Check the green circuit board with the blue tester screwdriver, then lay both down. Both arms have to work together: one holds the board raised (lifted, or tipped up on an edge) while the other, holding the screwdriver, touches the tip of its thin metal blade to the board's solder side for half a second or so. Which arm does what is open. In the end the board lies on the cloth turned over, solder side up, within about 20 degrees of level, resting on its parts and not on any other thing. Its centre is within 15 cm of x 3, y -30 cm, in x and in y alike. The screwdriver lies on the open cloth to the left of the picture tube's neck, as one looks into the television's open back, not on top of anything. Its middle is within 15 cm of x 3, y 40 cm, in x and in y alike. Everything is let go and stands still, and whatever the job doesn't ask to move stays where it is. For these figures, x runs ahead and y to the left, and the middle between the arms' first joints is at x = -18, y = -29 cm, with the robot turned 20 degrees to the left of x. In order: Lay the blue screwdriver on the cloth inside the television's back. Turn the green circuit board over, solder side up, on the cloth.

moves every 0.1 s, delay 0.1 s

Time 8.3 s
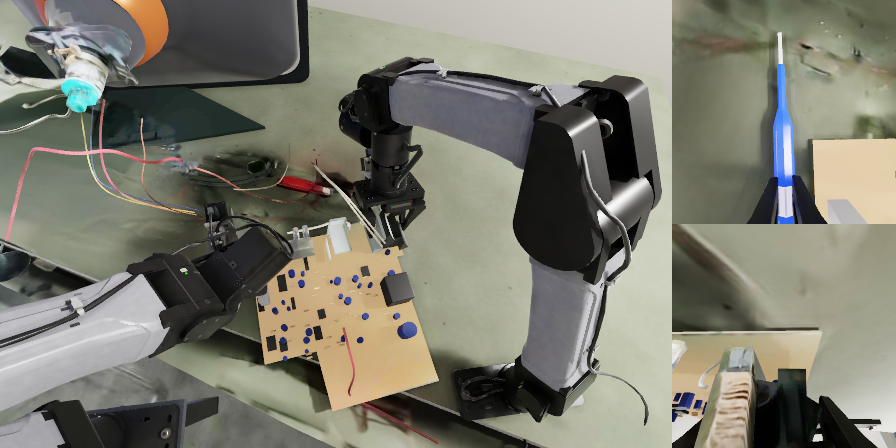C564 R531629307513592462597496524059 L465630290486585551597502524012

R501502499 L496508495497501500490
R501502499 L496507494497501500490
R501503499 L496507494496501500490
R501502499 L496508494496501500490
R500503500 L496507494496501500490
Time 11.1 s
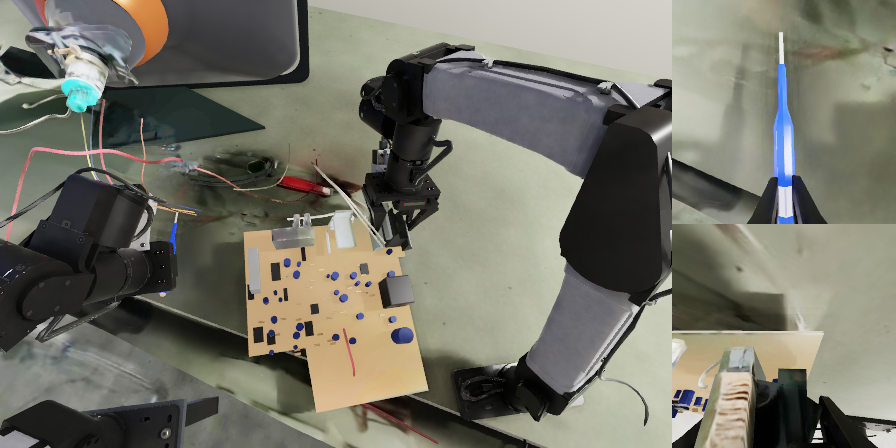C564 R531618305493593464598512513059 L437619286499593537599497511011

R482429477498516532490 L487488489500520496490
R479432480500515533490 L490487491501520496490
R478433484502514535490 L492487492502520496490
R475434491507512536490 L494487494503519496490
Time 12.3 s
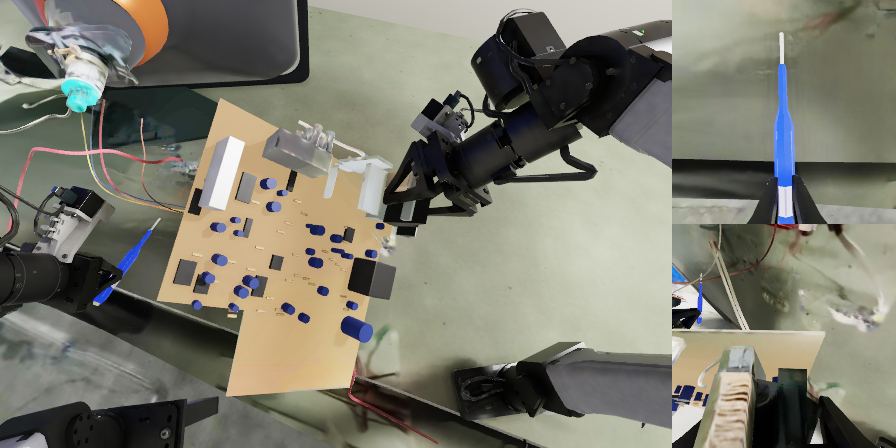C564 R525590302437577495577563505059 L422615282519592534596490473011

R472426517531495536490 L501484509506516496490
R475432513526495531490 L503485508505513497490
R476430513528494530490 L503485508505512497490
R477427513530493531490 L503486509505513496490
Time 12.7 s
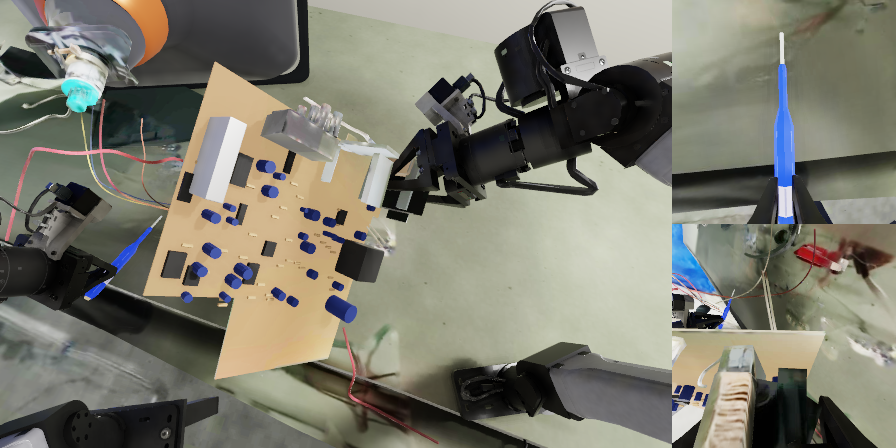C564 R522586306427568508568571518059 L421614283525591533591489461011

R479430510527493528490 L503486508505510496490
R479425510530492529490 L503487508505511496490
R481428507526492526490 L505487507505508497490
R482425507531491527490 L504487509504509497490
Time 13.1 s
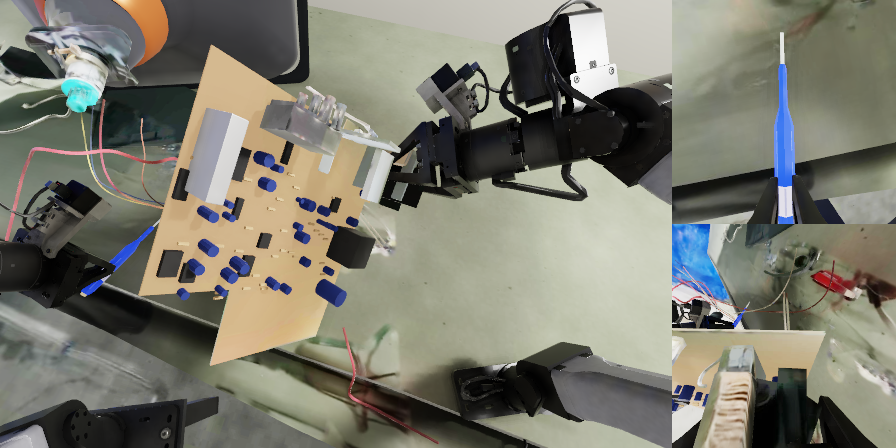C564 R520583309421560515562574528059 L420614284528591532588489454011

R484428505527491524490 L505487507504507497490
R484424505532490525490 L504488509504509496490
R485426503529491523490 L504488507504507496490
R485424503534490525490 L504489508504509496490
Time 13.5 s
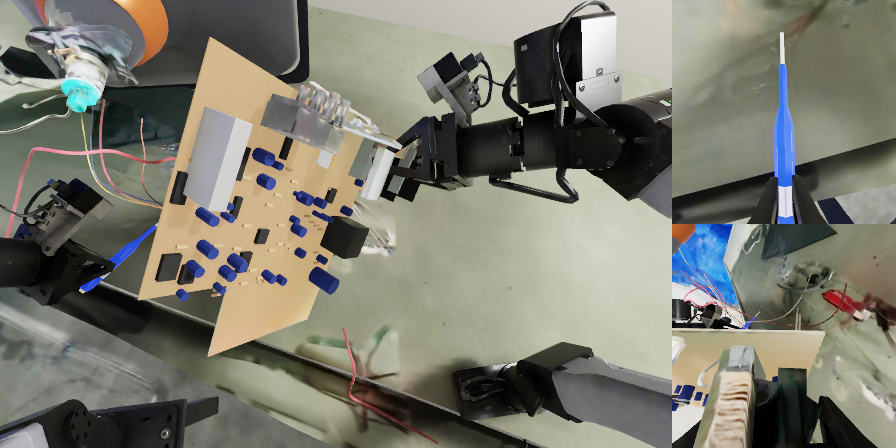C564 R518581311418554519557573536059 L419614285531590530585488449011

R486426501530490523490 L505488507504507496490
R487427500527491521490 L505487506503505496490
R489429499523491519490 L506487505503503497490
R489426499529491521490 L506488506503506496490
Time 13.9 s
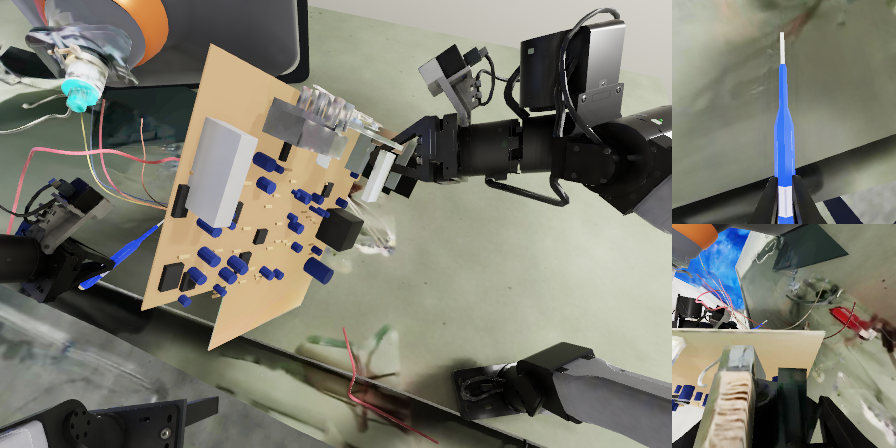C564 R517579312416549522553572544059 L419615285532590530583488445011

R489428498528491520490 L506489506503506496490
R489424499534490521490 L506490508503509496490
R490424499531491520490 L506489507503507496490
R490425497528491519490 L506488506503505496490
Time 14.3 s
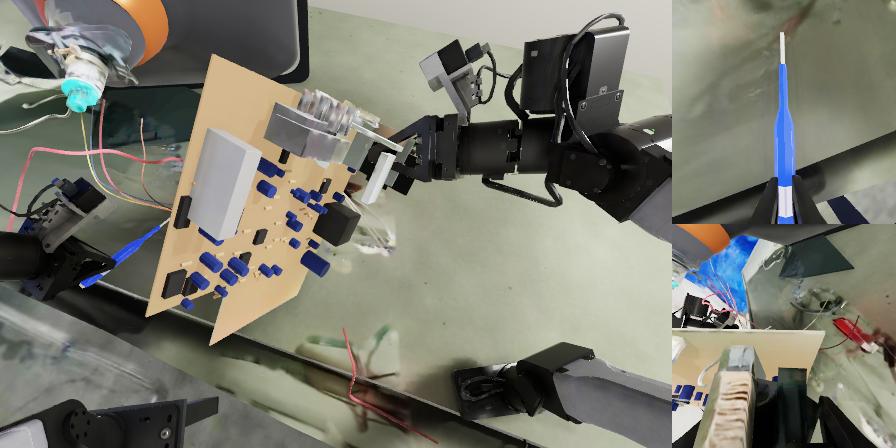C564 R516577314413543525549570552059 L419615286535590528579488440011

R492428495524492518490 L506488504503503496490
R492426495530491519490 L506489505503505496490
R492428494529491518490 L506489505502505496490
R492425495535490519490 L507491506502508496490
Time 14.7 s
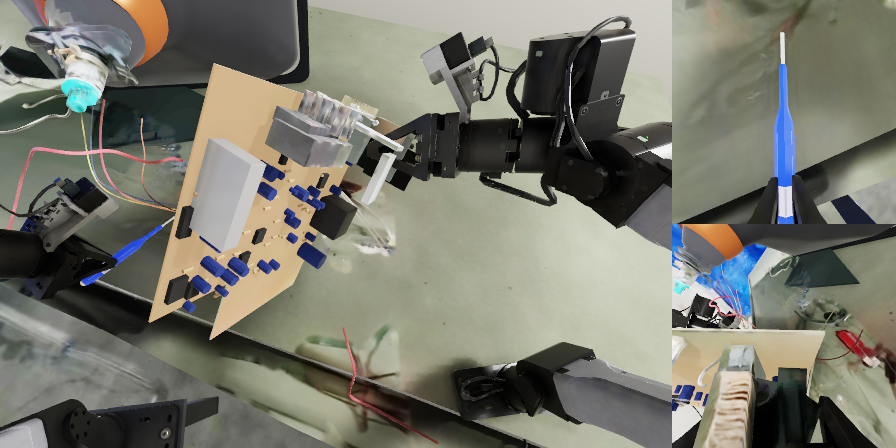C564 R515576314412539526547567557059 L419616287536589527577488437011

R493425495532491519490 L507490506502506496490
R493426494529492518490 L507489505503505496490
R495427493525493516490 L507488504503503496490
R496428493523493515490 L507487504502502496490
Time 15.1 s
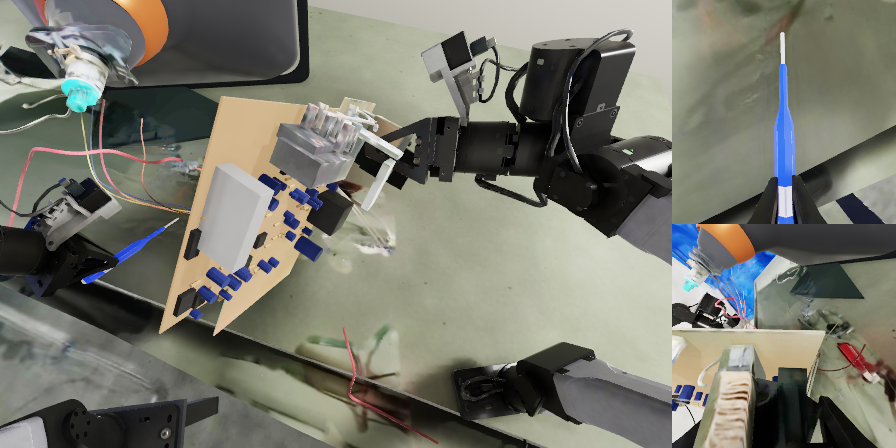C564 R514575315410534528543564564059 L419616287537589525574488434011

R495428492530492517490 L508489505502506495490
R495428492530492517490 L508489505502505495490
R495427492536491518490 L510492505502508495490
R496427492533492517490 L510490504502507496490
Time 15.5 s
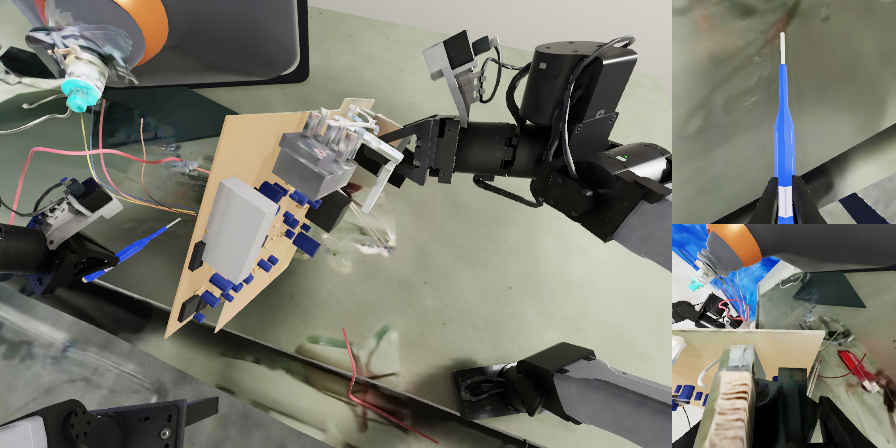C564 R514574315409529528540560569059 L419617288539589524572487432011

R497427492530493516490 L509489504502505496490
R498427491526494515490 L508488504502503496490
R498428490532493515490 L510490504503506495490
R498430489538492516490 L513492504503510495490
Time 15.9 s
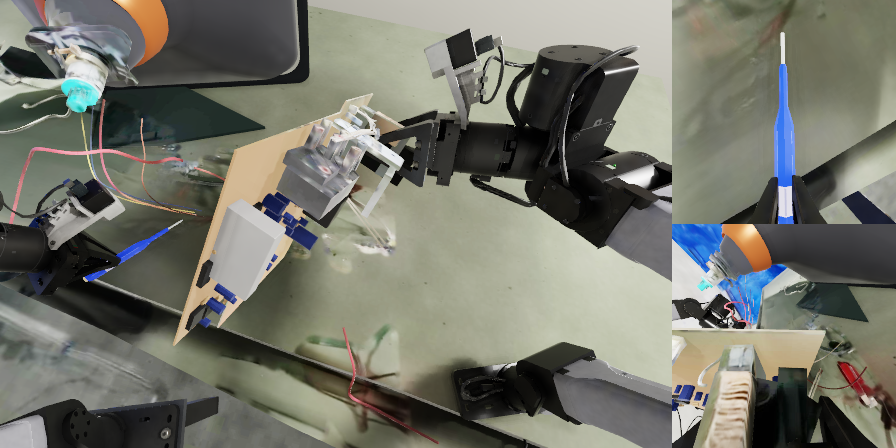C564 R513572316407524529537554575059 L420617288539589523570488429011

R498434487544491516490 L516493503503514495490
R499435486548491517490 L518494503503516495490
R500437485549491516490 L521492502504517495490
R501439484550492515490 L522492500504517495490
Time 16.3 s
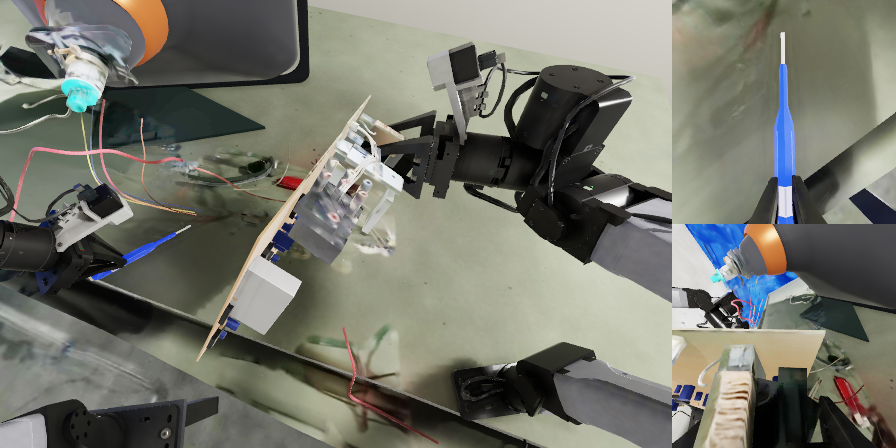C564 R512573313404512527529535589059 L422619288543588519558488420011

R502451487544493514490 L523491498504518495490
R503465489538495513490 L524492495504518495490
R503478493530496512490 L526492492504518495490
R503483497525498511490 L526492490504518495490
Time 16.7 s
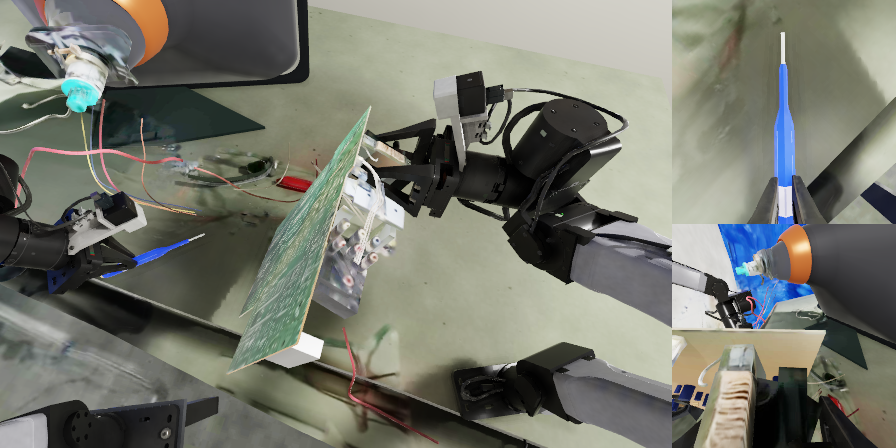C564 R512577310403505523524520595059 L426619288546588516546492412011

R502470499523499511490 L522492489502513494490
R502472501519500510490 L523492485503513494490
R502478503516502509490 L524491483503513494490
R503479504514502508490 L523490484503513495490
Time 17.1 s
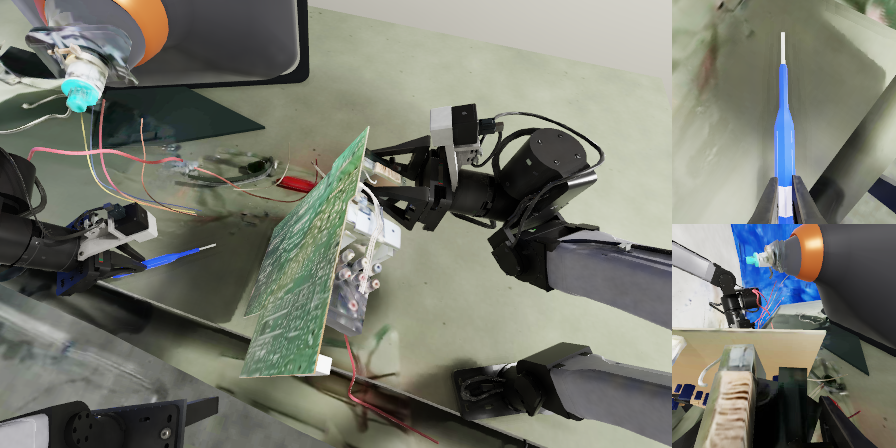C564 R512580308402499520520511597059 L430620285548587512534494406011

R503483505511502507490 L521488486504511495490
R503485506508503506490 L519488487504510495490
R503487507507503506490 L519489486504509495490
R503489508505504505490 L518488488503508495490
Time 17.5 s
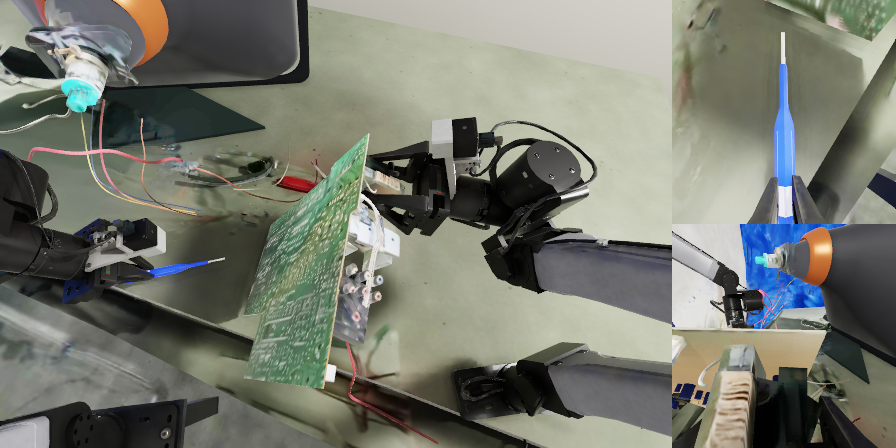C564 R512582307402495518517505598059 L434620282549586510524498403011

R503491509504504505490 L517488489503507495490
R503492509503505505490 L515489490502506495490
R503494510502505504490 L514489490502505495490
R503495510501505504490 L514489490501505495490
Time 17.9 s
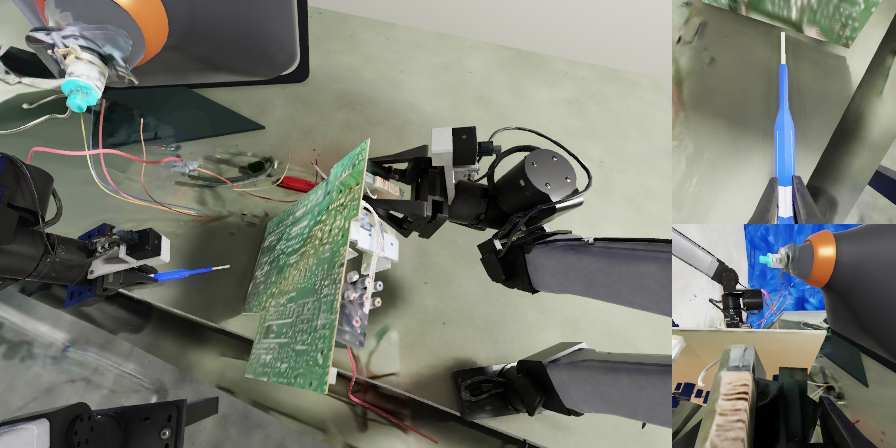C564 R512583306402494517517501599059 L435620281550586510519500402011

R503493511500505504490 L513489491501504495490
R503492511499505504490 L512490492500503495490
R503491511498505503490 L511490493500502495490
R502490511498505503490 L511490493500502495490
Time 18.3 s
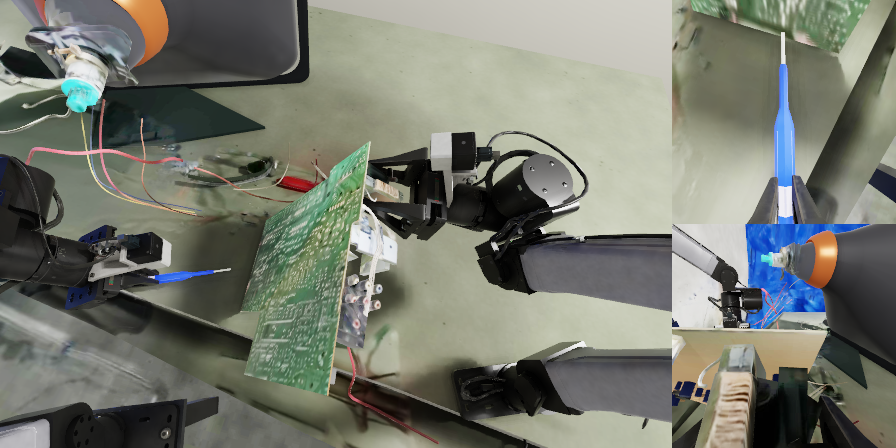C564 R512584306402493517517500599059 L435619281550586510518501402011

R502490511498505503490 L511490493500502495490
R503490511498505503490 L511490493500502495490
R503490511498505503490 L511490494500501495490
R503490511498505503490 L511489494500501495490
R503490511498505503490 L509491494499501496490
R503490511498505503490 L508493494498501496490
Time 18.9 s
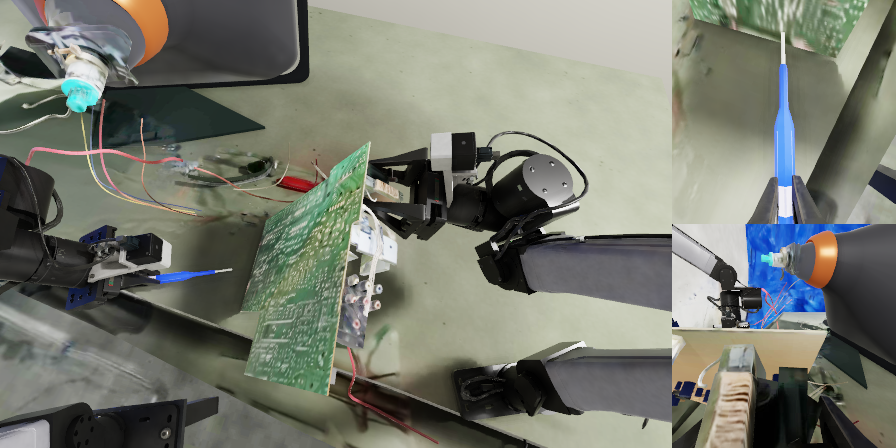C564 R512584306402493517517500599059 L436618280551585510517502401011

R502491510498505503490 L507494494498501497490
R502491510498504503490 L507494495499501497490
R502491509499504503490 L507494495499501497490
R502491508500503503490 L507494495499501497490
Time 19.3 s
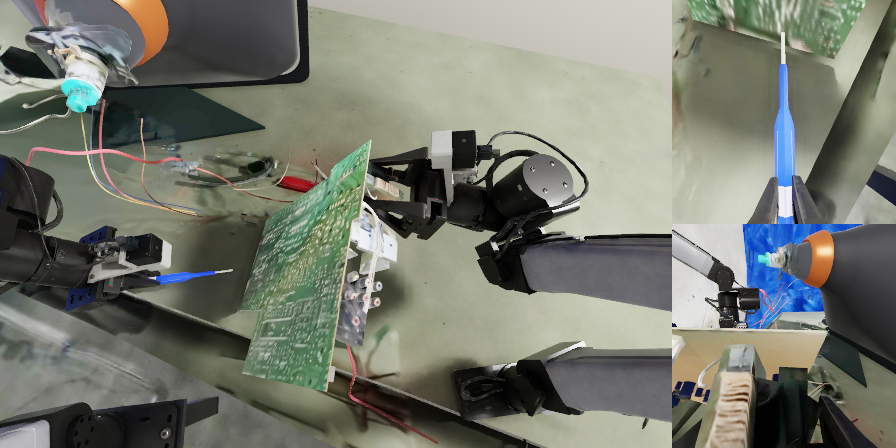C564 R513584307402493518518503598059 L436618280551585510517502401011

R501491508501503503490 L507494495499501497490
R501491507501503503490 L507494495499501497490
R501491507501503502490 L506494495499501497490
R501491506502503502490 L505494496
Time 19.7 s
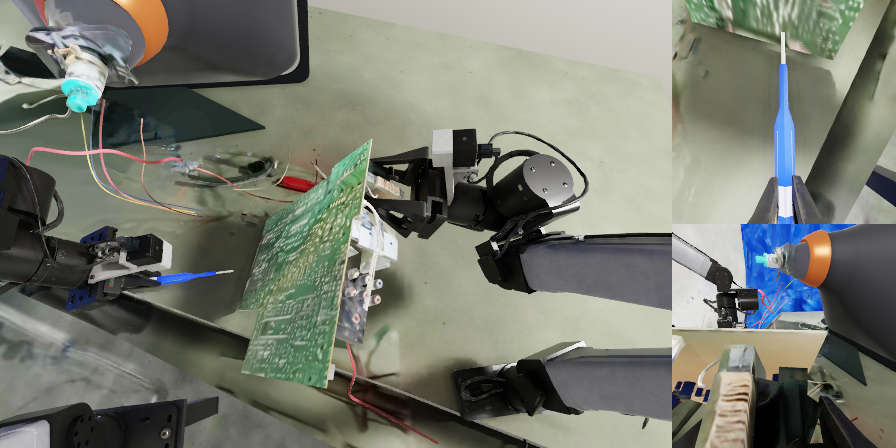C564 R513584307402493519518504598059 L437618280552585509516501401011

R501491506502503502490 L503496498
R501491506502503502490 L503496499
R501491506502503502490 L502497500
R501491507502503502490 L502497500
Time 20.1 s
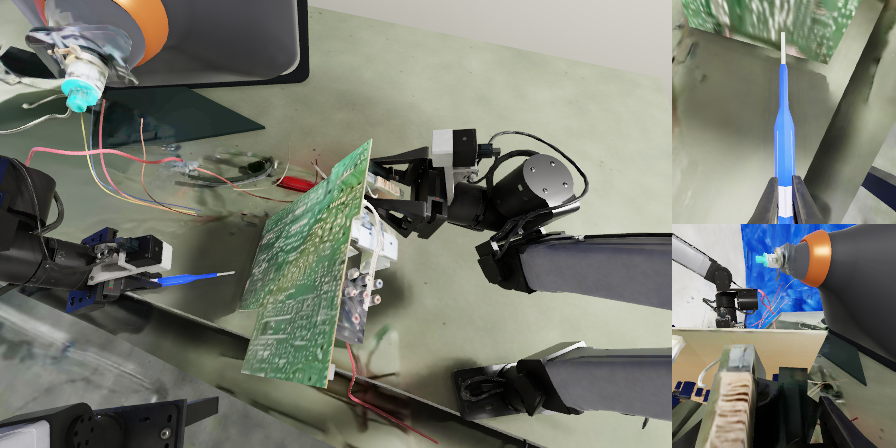C564 R513584307402493519519504598059 L438618279553584509516500401011

R501491506502503502490 L502497500
R501491506502503502490 L502497500
R500491505502502502490 L502497500
R500491505502502502490 L501497500
R500491505503502502490 L501497500
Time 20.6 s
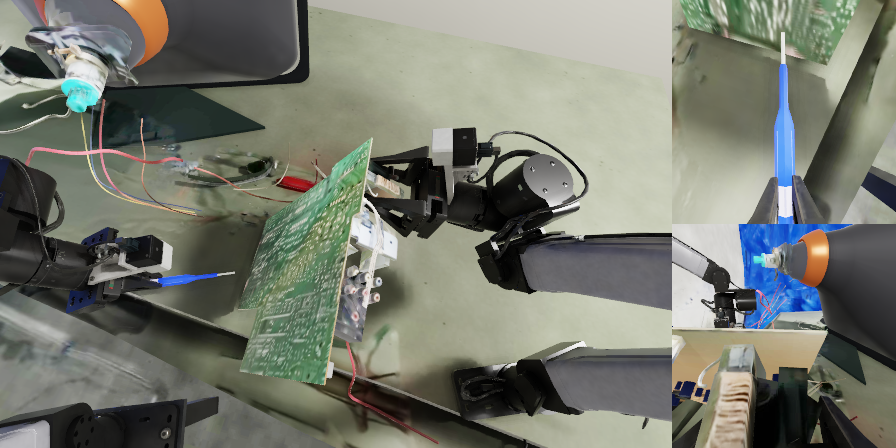C564 R513584308402493520519505598059 L438618279553584509516500401011

R500491505503502502490 L501497500
R500491505503502502490 L501497500
R500491504503502502490 L501497500
R500491504503502502490 L501497501
R500491504503502502490 L501497501
R500491504503501502490 L501497501
R500491504504501502490 L507499500
R500491504504501502490 L513501500
R500491503504501502490 L518503500
